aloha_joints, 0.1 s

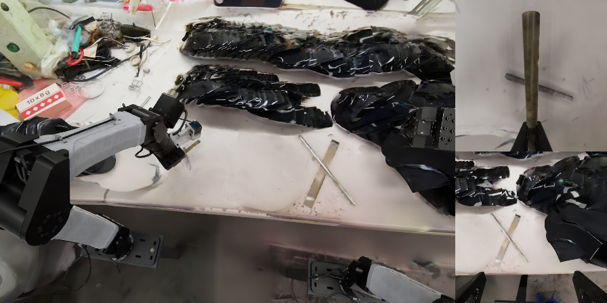R joints -12 76 97 -83 -7 -12, 279 -338 313, 48 2 -88, 4 -100 0, 95. L joints -18 91 51 -45 2 25, 258 213 35, 7 -6 -100, -68 -74 -1, 9. Camera -1 3 733, 40 7 -91, 15 -99 -1
[-0.307, 1.595, 0.888, -0.779, 0.036, 0.431, 0.10, -0.204, 1.329, 1.693, -1.443, -0.120, -0.218, 1.00]

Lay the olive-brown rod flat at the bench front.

[-0.307, 1.593, 0.892, -0.787, 0.035, 0.433, 0.00, -0.204, 1.329, 1.693, -1.443, -0.120, -0.218, 1.00]
